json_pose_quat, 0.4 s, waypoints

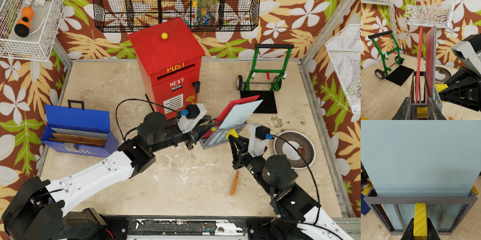R 261 -144 202, 85 47 -23, 39 -86 -33, 12. L 287 -65 262, 40 -91 -13, -91 -41 3, 23. Camera -5 10 855, 45 2 -89, 1 -100 -2
{"right": {"position": [0.261, -0.144, 0.202], "rotation": [0.258, -0.781, -0.061, -0.565], "gripper": 0.012}, "left": {"position": [0.287, -0.065, 0.262], "rotation": [0.370, 0.636, -0.399, 0.547], "gripper": 0.023}}

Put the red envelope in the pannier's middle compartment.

{"right": {"position": [0.262, -0.143, 0.207], "rotation": [0.264, -0.777, -0.063, -0.568], "gripper": 0.000}, "left": {"position": [0.297, -0.088, 0.274], "rotation": [0.380, 0.635, -0.380, 0.555], "gripper": 0.022}}
